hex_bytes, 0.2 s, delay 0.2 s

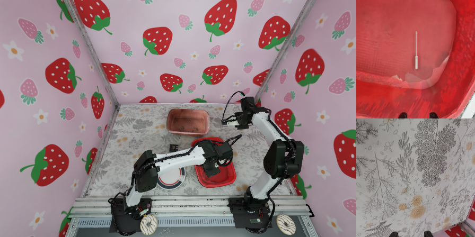R 363 725 553, 0 90 43, -9 -43 90, 22. L 161 748 269, 18 98 7, 35 0 -94, 18. Camera 878, 0 77 63, 100 0 0

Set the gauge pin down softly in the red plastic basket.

800800800800800800C157FE8007F97FF809808CCA
